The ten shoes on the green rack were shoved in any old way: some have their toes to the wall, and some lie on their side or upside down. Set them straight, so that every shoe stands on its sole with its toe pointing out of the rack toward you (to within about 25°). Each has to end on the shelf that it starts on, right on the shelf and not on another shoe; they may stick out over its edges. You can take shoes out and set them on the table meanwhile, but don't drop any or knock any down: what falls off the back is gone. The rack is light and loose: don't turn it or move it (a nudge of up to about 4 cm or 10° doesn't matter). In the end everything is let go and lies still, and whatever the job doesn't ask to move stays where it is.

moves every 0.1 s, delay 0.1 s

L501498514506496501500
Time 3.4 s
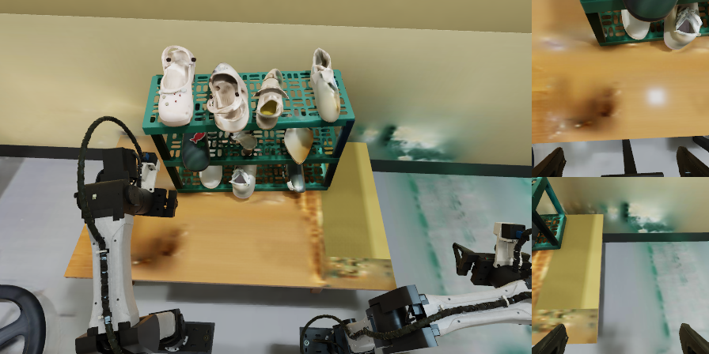C557 R628672317505554584600496496093 L435675345503589545600499494093

L503495528513492502500
L514500534515492502500
L523501534516494501500
L526501531516494501500
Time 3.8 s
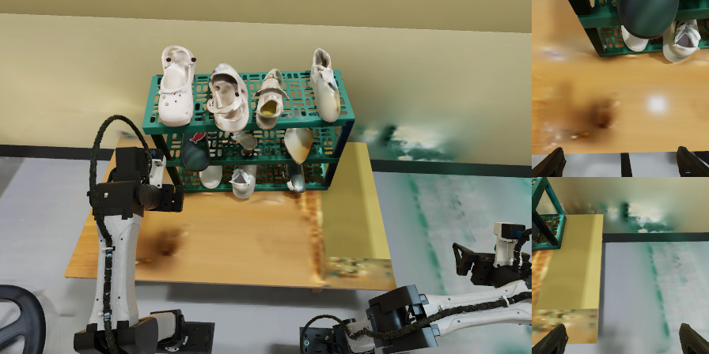C557 R628672317505554584600496496093 L439677351502586551600501496093

L527501530516494500500
L527502530516494500500
L528503530516494499500
L519498524514494499500
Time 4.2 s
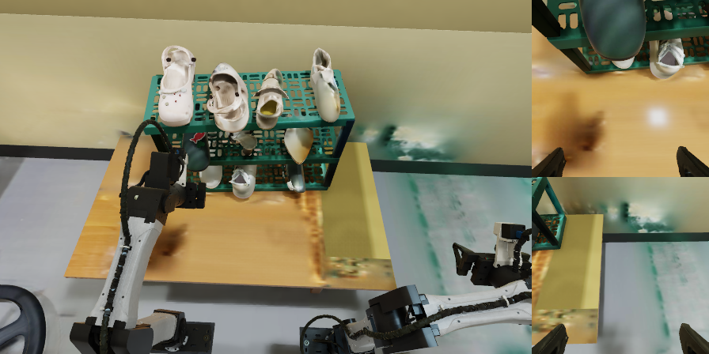C557 R628672317505554584600496496093 L451682358501580559600502496093

L519499523514494499500
L522501524514495499500
L528508525513495499500
L523506522511496499500
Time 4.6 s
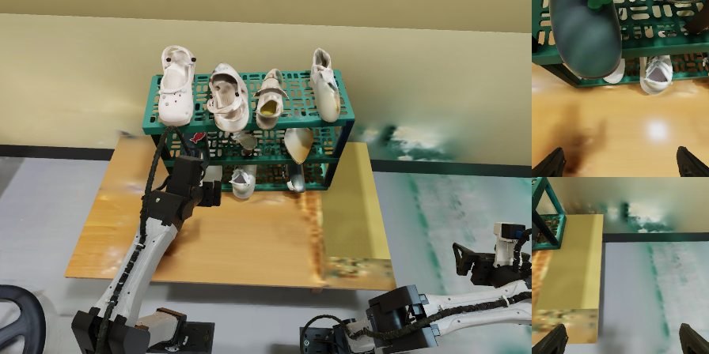C557 R628672317505554584600496496093 L460686364501574567600501497093

L522507524512495499500
L524509524512495500500
L530512524513495500500
L524508520511496499500
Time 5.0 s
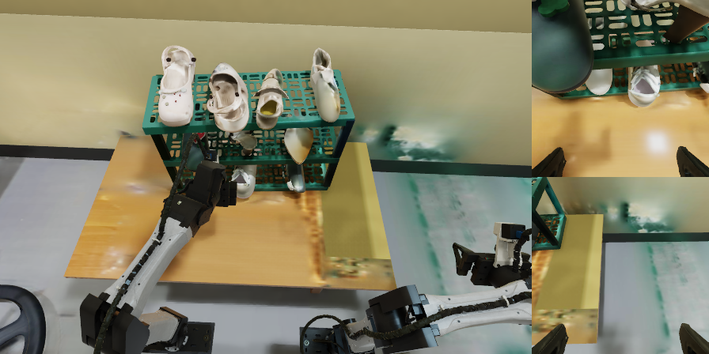C557 R628672317505554584600496496093 L470691368501569573600502497093

L523507520512495499500
L524505521514494498500
L531510521515494499500
L524509516511495499500
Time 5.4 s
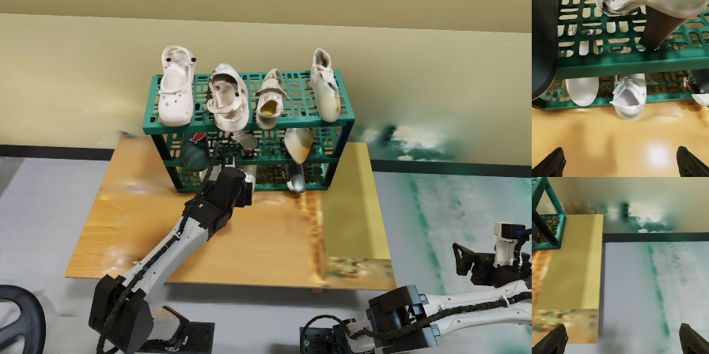C557 R628672317505554584600496496093 L480696373501562578600502497093

L522507517512495498500
L524505517514494498500
L530511518515494498500
L525510513511496499500
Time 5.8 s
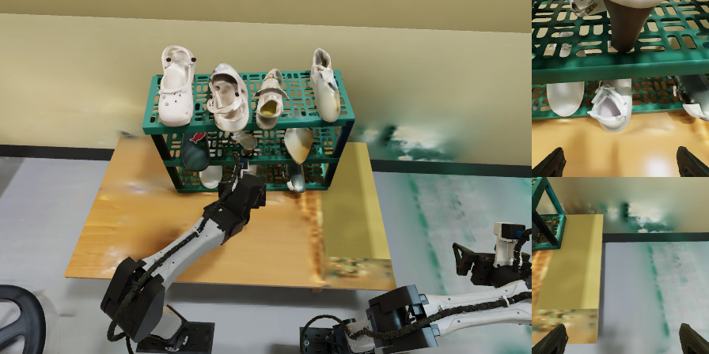C557 R628673317505554584600496496093 L490701376501555584600502498093

L522509513512495498500
L523507513514494497500
L529512514515494498500
L523512509511496499500
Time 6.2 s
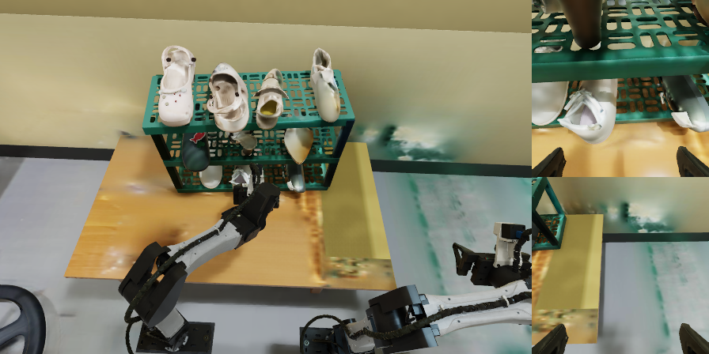C557 R628673317505554584600496496093 L499707379500547588600501499093

L523509510512495498500
L525504511515495497500
L532508513517495497500
L526504509513496498500
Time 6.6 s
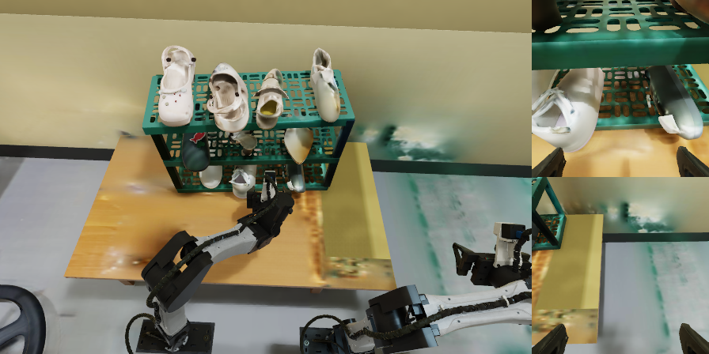C557 R628673317505554584600496496093 L509714381499539592600501501093

L525501509513496498500
L526497510514496497500
L532505511515496498500
L526508507511497500500
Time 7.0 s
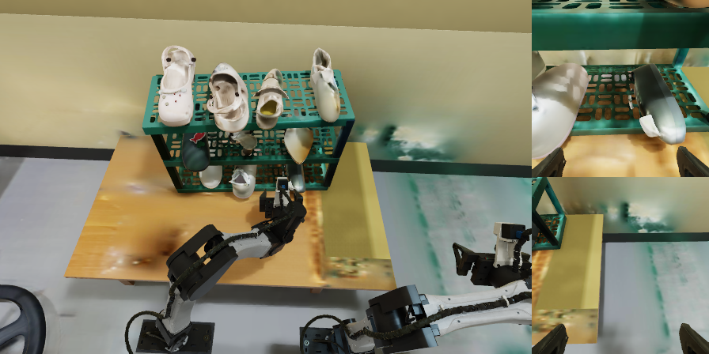C557 R628673317505554584600496496093 L518719382498529596600500502093

L522509504509497500500
L517504504509497499500
L516504505509497499500
L514508504507497500500
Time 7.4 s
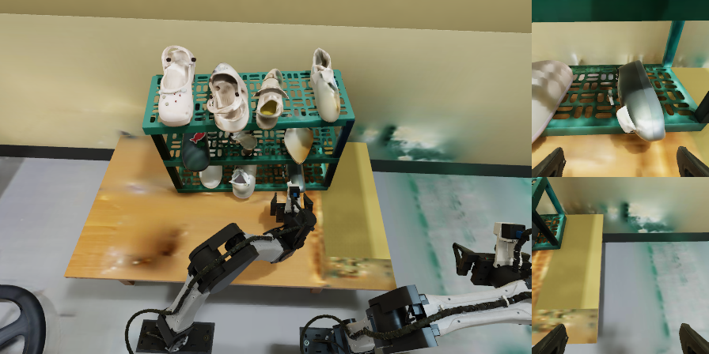C557 R628673317505554584600496496093 L526725382498523597600500502093

L512507502505498501500
L509502502504498500500
L506500502504498500500
L505502502503498500500
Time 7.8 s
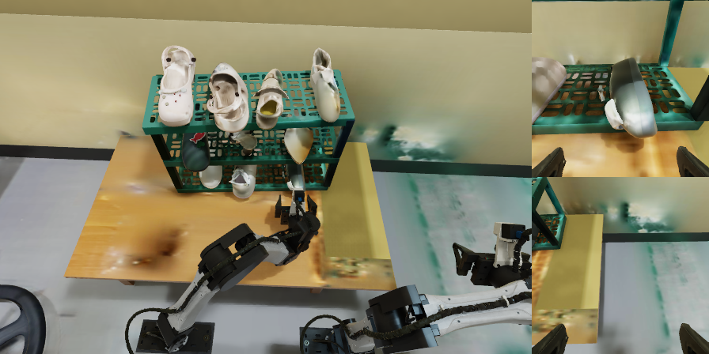C557 R628673317505554584600496496093 L530728382498519598600500502093

L506506501
L506507500
L507507500
L506506501502499502500
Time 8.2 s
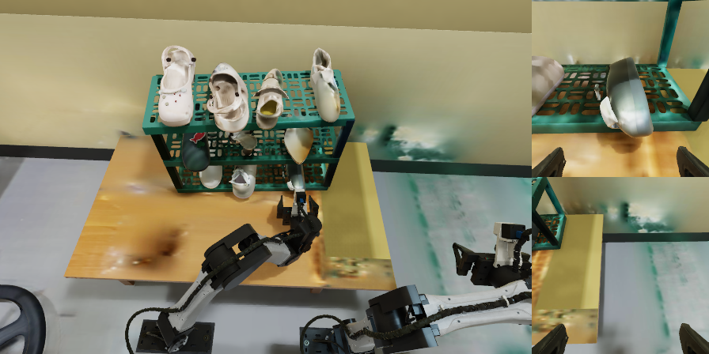C557 R628673317505554584600496496093 L531730382497518598600500503093

L504504501
L502503501
hold
hold
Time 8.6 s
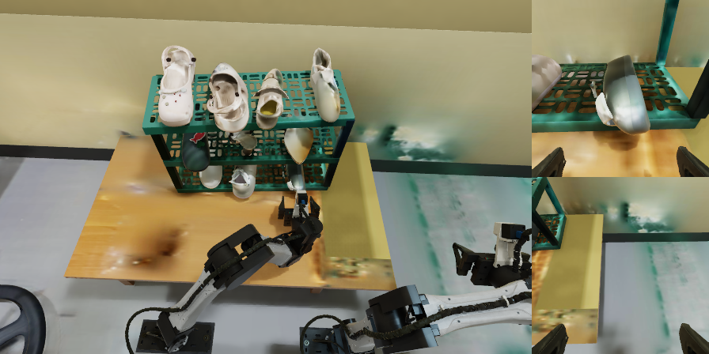C557 R628673317505554584600496496093 L532731382497517599600500503093

hold
hold
hold
hold
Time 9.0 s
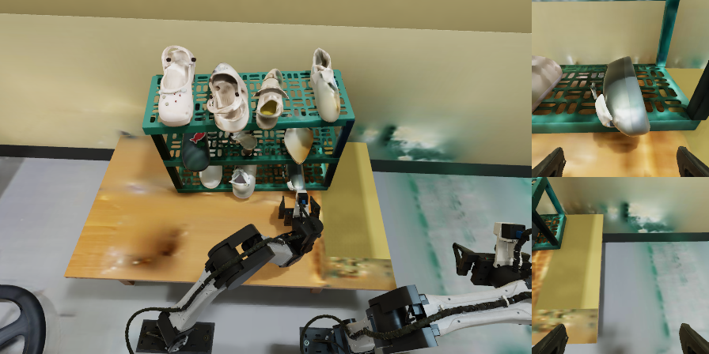C557 R628673317505554584600496496093 L532731383497516599600501503093

hold
hold
hold
hold
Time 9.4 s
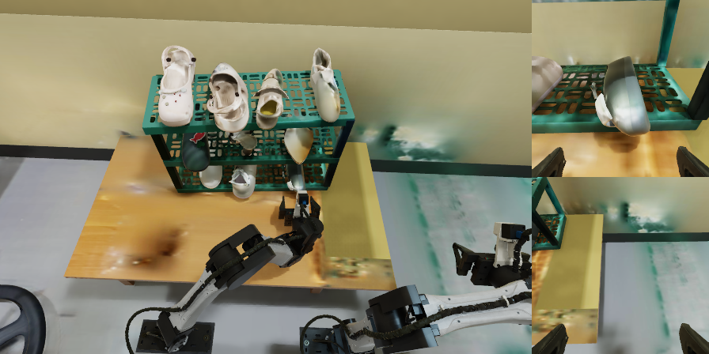C557 R628673317505554584600496496093 L532731383496516599600501504093

hold
L502499503501500492500
L503498506503499484500
L505500512504499479500
L505503517503499477500
L503505526502500481500
L499505535501500485500
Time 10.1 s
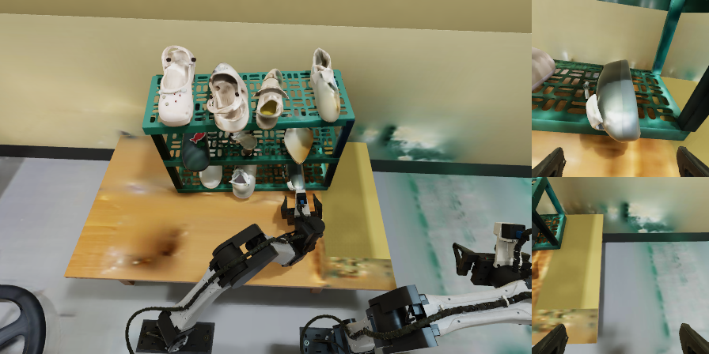C557 R628673317505554584600496496093 L535731385497514599599485505093

L495506537500500490500
L494508533499500495500
L496509524
L498510518497502501500
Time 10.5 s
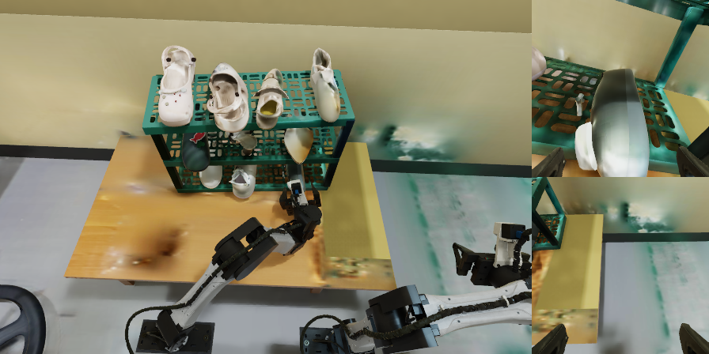C557 R628673317505554584600496496093 L534732396496512599597475507093

L498509512497502501500
L497508510497502501500
L497507507497501501460
L497506506497501501460
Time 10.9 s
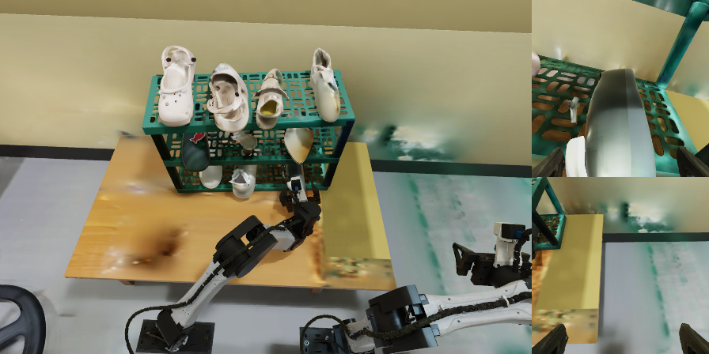C557 R628673317505554584600496496093 L534733399496513599597475507083

L497506505498501501460
L497505504498501500460
L498505504498502500460
L498505504498502500460
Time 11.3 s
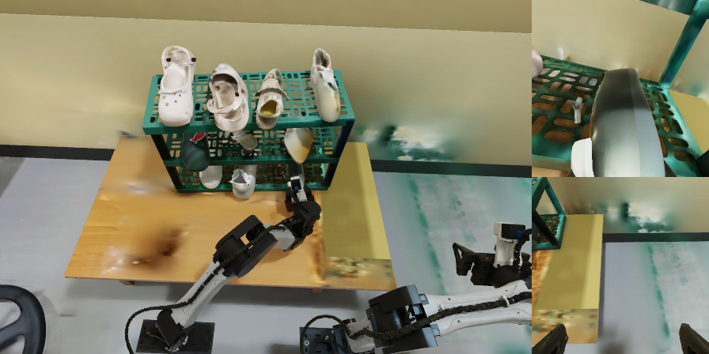C557 R628673317505554584600496496093 L534733399495513599597476508046

L498504504498502500460
L498504504
R497501502500501503500 L499489505501502499490
R493503503500501505500 L500474507503502499490
R490504505499502507500 L500459508506502498490
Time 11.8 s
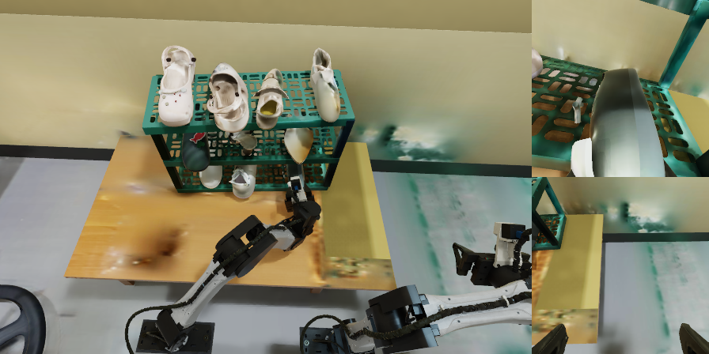C557 R628673317505554584600497496093 L534733399495513599597477508046

R491504504499502506500 L500459508506501497490
R481505510499501509500 L500447502508501502490
R471507515499501511500 L500434498509500507490
R470506515499500511500 L500430496510500506490
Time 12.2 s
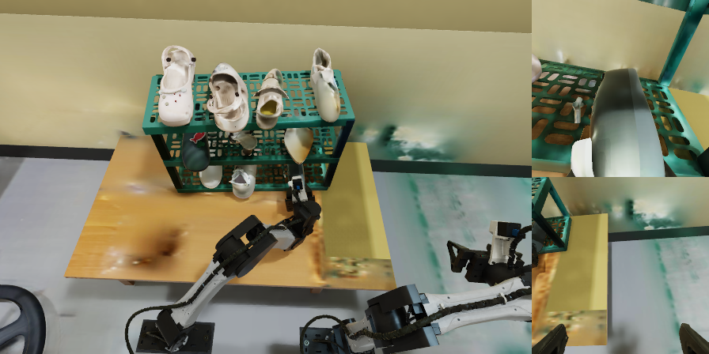C557 R625676319501555583600506496093 L534733399496513599598483506046

R467505515499500512500 L499431494511499506490
R467507515499500513500 L499437492511499507490
R464510517499500515500 L499445490510499507490
R462510517499499516500 L499450491509500508490
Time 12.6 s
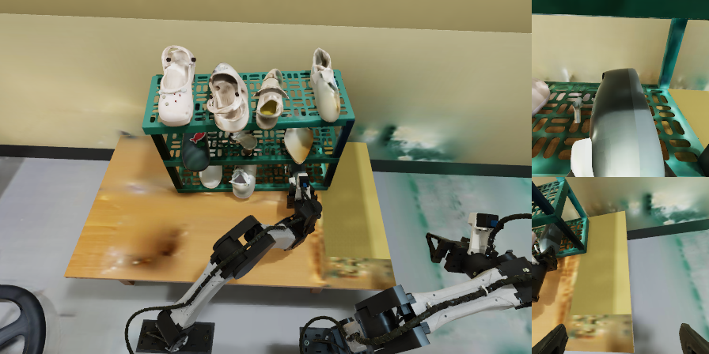C557 R614679326491556583598519498093 L534727398495510599600499505046

R462508517499499516500 L498449493509500509490
R462507516500499516500 L498446495510500508490
R461506517500499517500 L497443496510500507490
R460505517501499518500 L498443497510500507490
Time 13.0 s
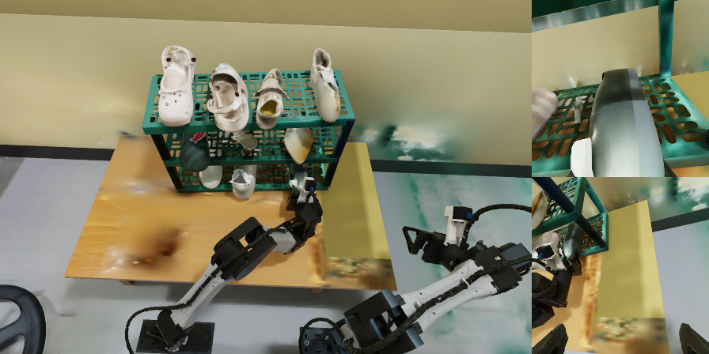C557 R602684331478556580594535501093 L535728395495510599598519503046

R462503516502498517500 L498443497510500507490
R461503515502498518500 L498445498509500508490
R461502515501497519500 L498446498509500509490
R464501514501497518500 L498446499509501507490
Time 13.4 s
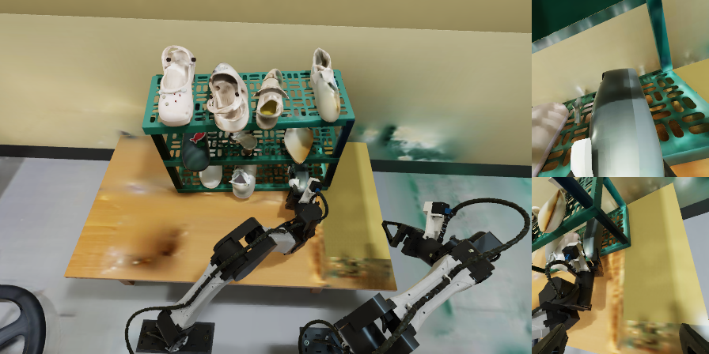C557 R589688336466552578586551503093 L534727395495508600593537501046

R463501513501497518500 L498447499509501507490
R461503511500497519500 L497447499509501508490
R465501509501497517500 L498447500509501506490
R464502507500496516500 L498447501509502508490
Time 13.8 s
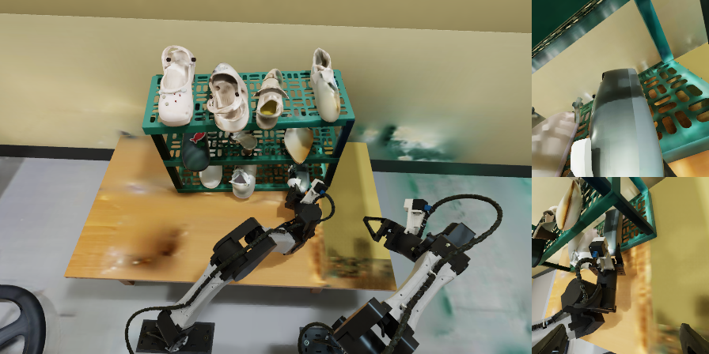C557 R577692340453547574575566505093 L534727395495508600584555500046

R463504506499494516500 L498447501509503510490
R471501504500495513500 L498446501509503506490
R480498503501497510500 L499447501509503507490
R487497501501498507500 L499446503509503509490
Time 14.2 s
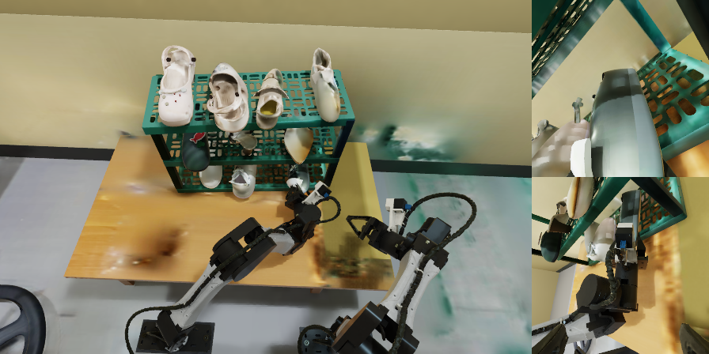C557 R566695342442543570564576506093 L534727394496508600571570497046

R490496500502499505500 L498447504509504512490
R492495500502499503500 L497449504509504515490
R495494500503499502500 L496450505509504516490
R496493500504499501500 L495450507509503516490
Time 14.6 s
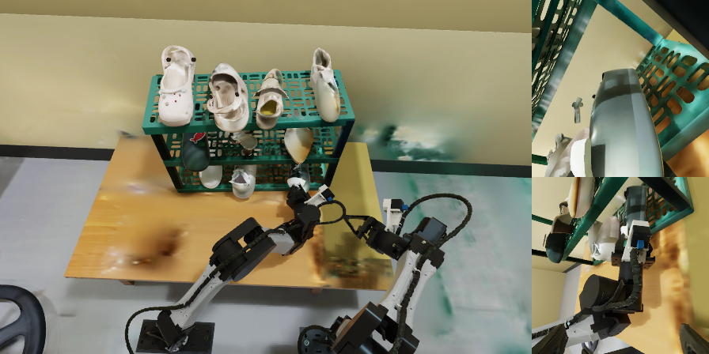C557 R565696342441541569561579505093 L534728394499508600553585494046

R496494500504499501500 L494451507509503516490
R496494500503499501500 L493453507509503516490
R496494499503499501500 L492459507509503516490
R496494499503499501500 L492462507508502515490
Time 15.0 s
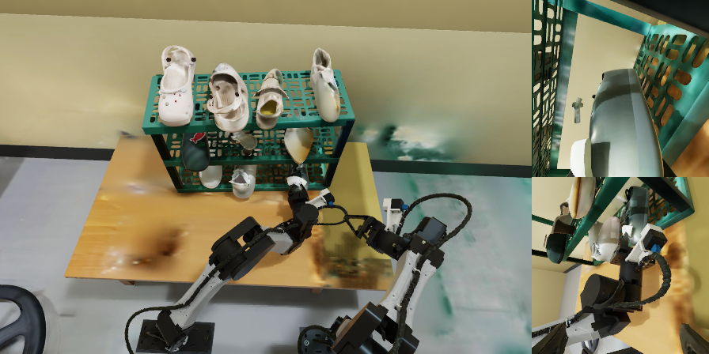C557 R565696342441541569561579505093 L533729395500509600527596491046

R496494499503499501500 L492471507508502513490
R496494499503499501500 L492482507506502512490
R496494499503499501500 L494488506506501507490
R496494499503499501500 L495493506506501503490
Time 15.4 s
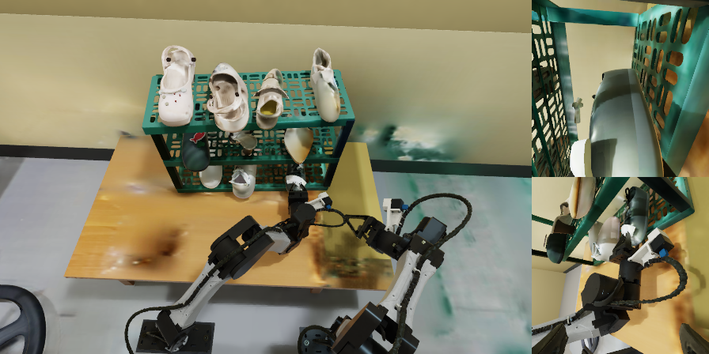C557 R565696342440541569561579506093 L532730396500509600506599491046

R496495499503499501500 L496493505506501499490
R497497500 L497488505506501496490
L495499503502501498490
L493513501498500501490
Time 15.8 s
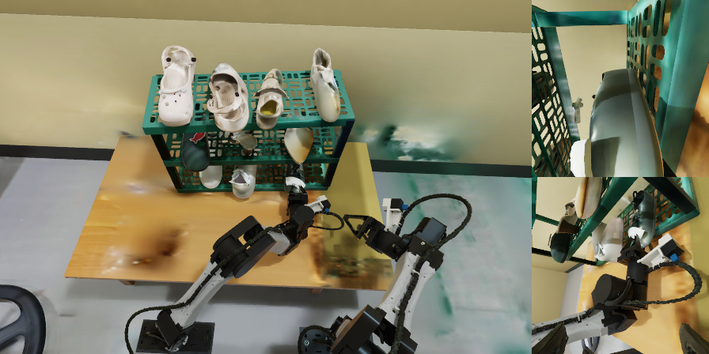C557 R564694342440539570560579508093 L531733396500508600499600492046

L492517500497500502490
L493516500496500502531
L493515500496500502531
L493515500496500502526
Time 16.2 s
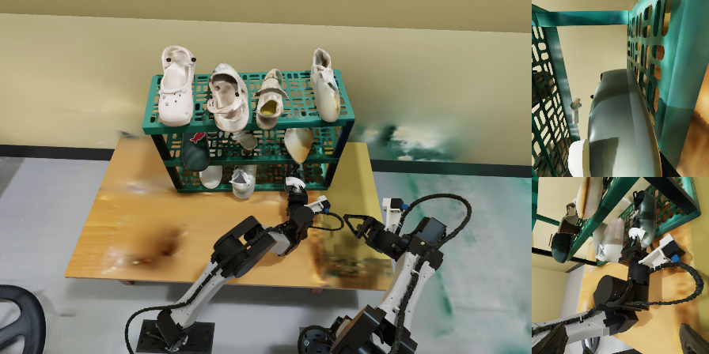C557 R564694342440538570560579508093 L531734396500508600499600492063

L493509501
L494505501
L494505501
L494505501
L494505501
L493504501
L493503502
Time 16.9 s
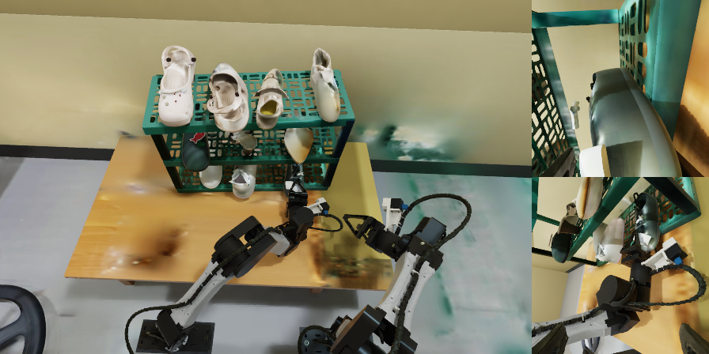C557 R564694342440538570560579508093 L531736395500510599496599490076

L495494497501498497500
L497487492503497496500
L500486477502498494500
L502486467501498494500
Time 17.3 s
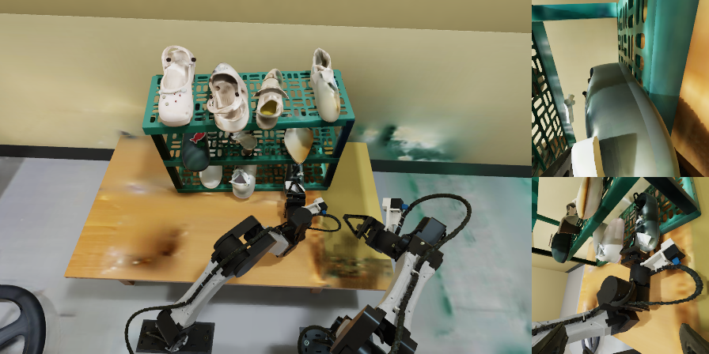C557 R564694342440538570560579508093 L529737395498510599498599490076

L506486462500500494500
L508485472501500494500
L502480480501500493500
L497475486501499492500
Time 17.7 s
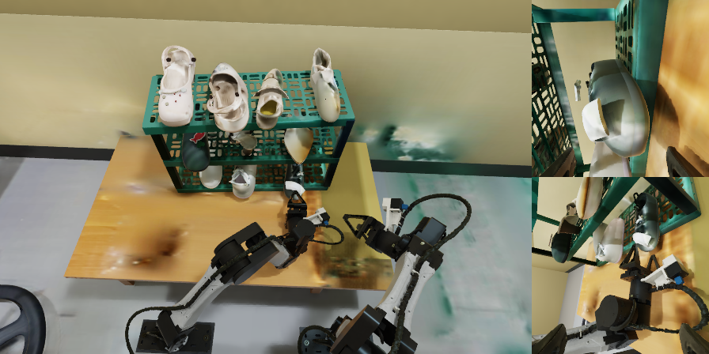C557 R564694342440538570560579508093 L530737385499511599500599489076

L494472488502499492500
L498470489502499492500
L499473491502500492500
L500475490502500493500
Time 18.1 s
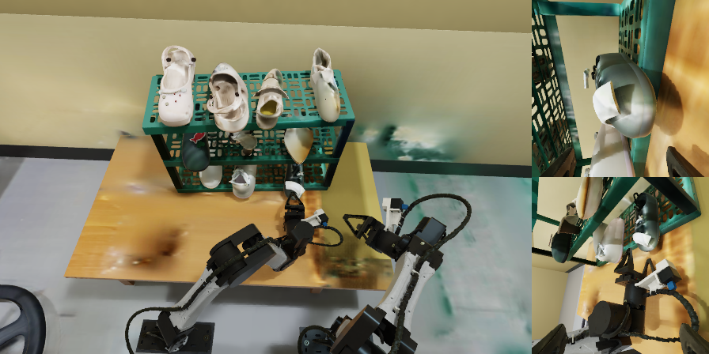C557 R564694342440538570560579508093 L528734382498512599503599488076

L500477490502500494500
L500477491502500494500
L500477491502501494500
L500478493502500494500
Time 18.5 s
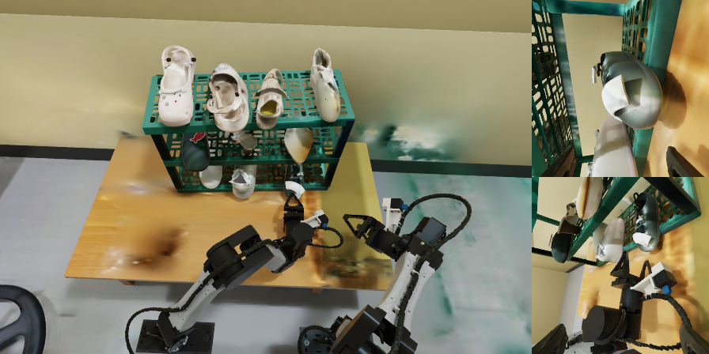C557 R564694342440538570560579508093 L527732380499512599506599488076

L501480495502500495500
L503482496502500495500
L502483497502500496500
L502483497502500496500
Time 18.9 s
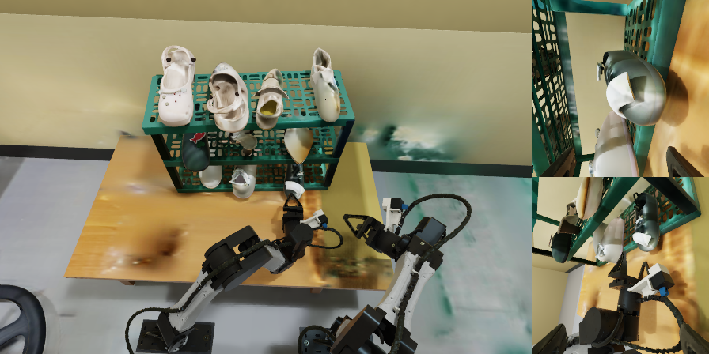C557 R564694342440538570560579508093 L527731379499512599507599488076

L502483497502500496500
L502483497502500496500
L502483497502500496500
L502485497501501497500
L501490498
L500497499
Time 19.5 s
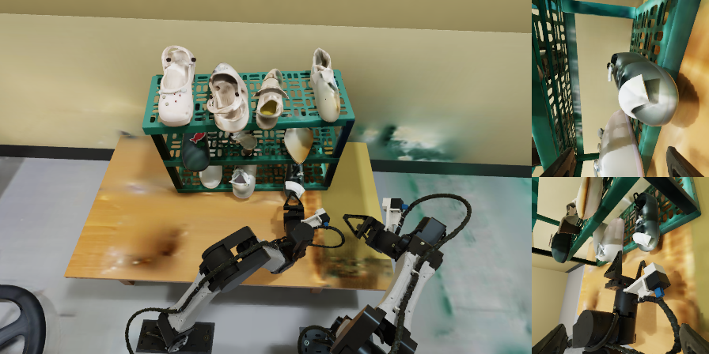C557 R564694342440538570560579508093 L527727378499510599510599490076

L500503500
L500504500
L500503500
L500503500
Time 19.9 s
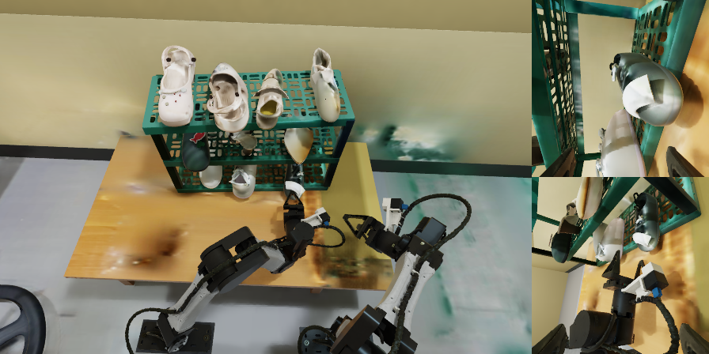C557 R564694342440538570560579508093 L527726378499510599510599490076

L500503500
L500503500
L500503500
L500502500
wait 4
L493496495499500491500
L484491490498499483500
L477488489498498476517
L476487491499498472517
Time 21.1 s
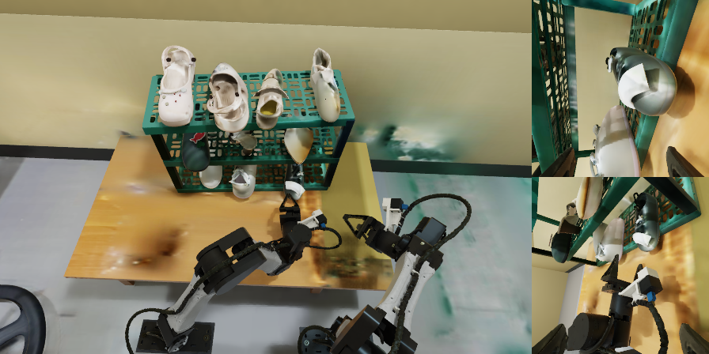C557 R564694342440538570560579508093 L524726375500513599517598487080

L475494496498497470509
L472503499497497470500
L472506502496496470500
L472506502496497469500
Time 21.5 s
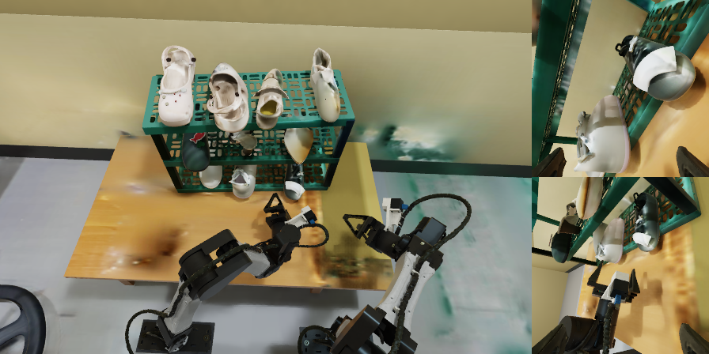C557 R564694342440538570560579508093 L515724373501516599543589485093

L474505502497497469500
L475505502497497469500
L476505503497497469500
L477504504497497468500
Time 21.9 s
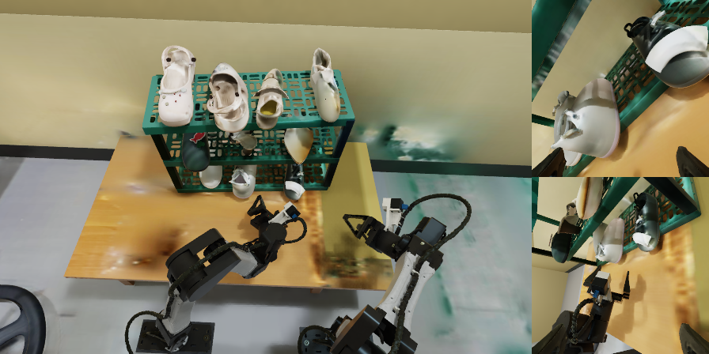C557 R564694342440538570560579508093 L506727373501522598566573483093

L477503504498497468500
L478502504498497468500
L480501505499497468500
L480499507499498468500
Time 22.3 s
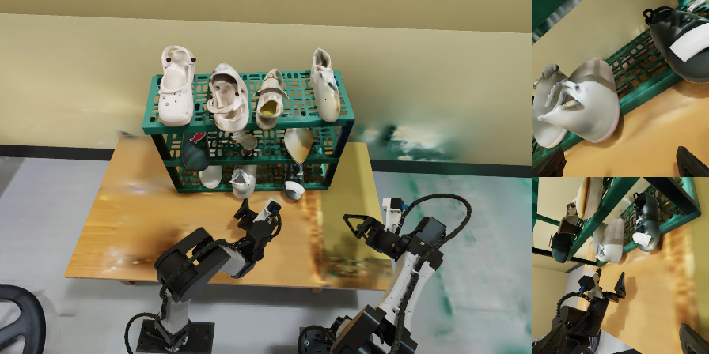C557 R564694342440538570560579508093 L497729373503527596585550483093

L482498509499498467500
L483498510499499468500
L486498509499499473500
L488499508499499479500
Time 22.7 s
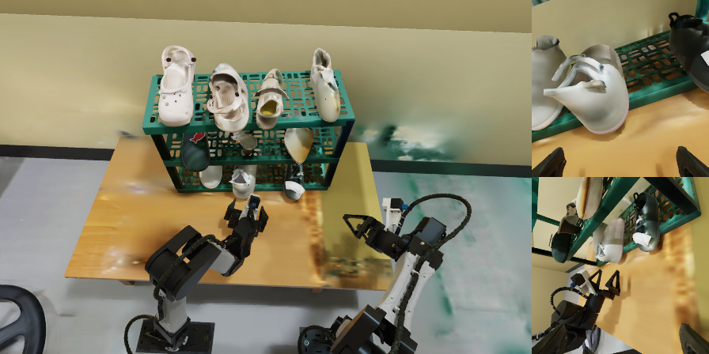C557 R564694342440538570560579508093 L490731376507530595596523486093

L491499506499499484500
L492498506500499488500
L493498505500499491500
L493499504500499493500
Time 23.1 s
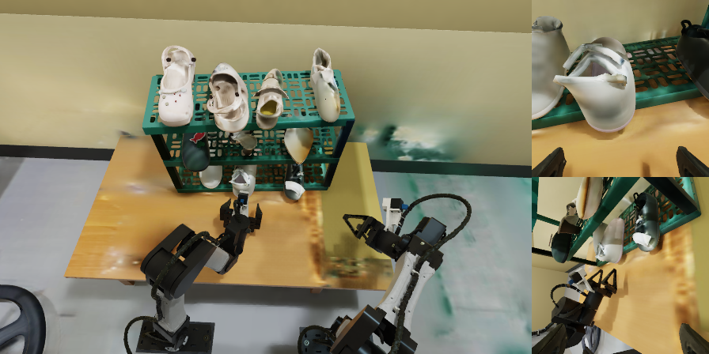C557 R564694342440538570560579508093 L486732377510532594599507487093

L492499504500499495500
L491500504500499496500
L491500504500498497500
L493499503
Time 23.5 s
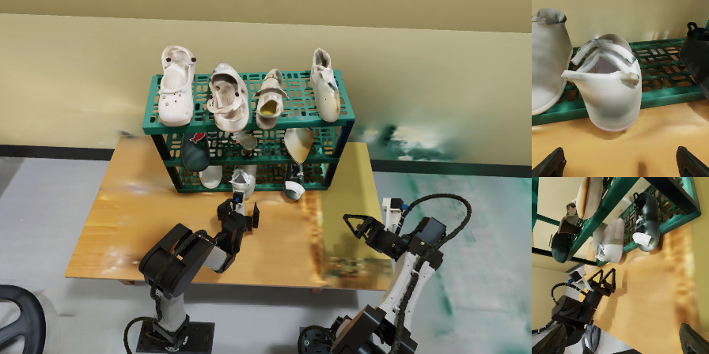C557 R564694342440538570560579508093 L484732378510533594599502489093

L496498502
L496498502
L496499502
L496499502
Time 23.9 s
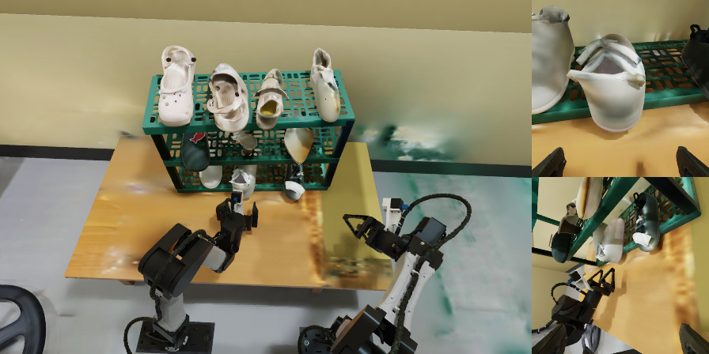C557 R564694342440538570560579508093 L484732378510533594599500490093

L496499502
L497499502
L496499502
L497499502
L497499502
L497499502
L497499502
L497499502
L497499502
L498499502
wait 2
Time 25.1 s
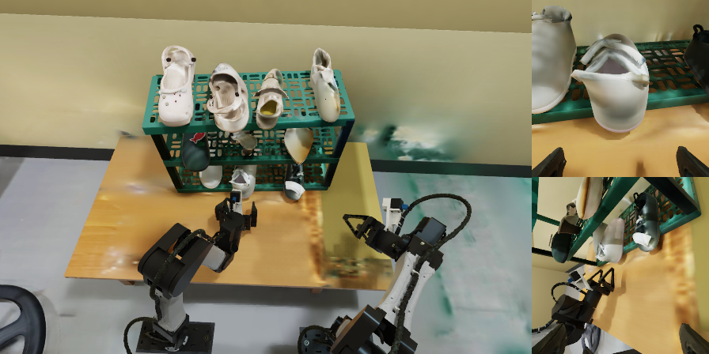C557 R564694342440538570560579508093 L483732378509533594600500490093

hold
L503499507501502500500
L506500514502504500500
L505505527502503501500
L505511538502503502500
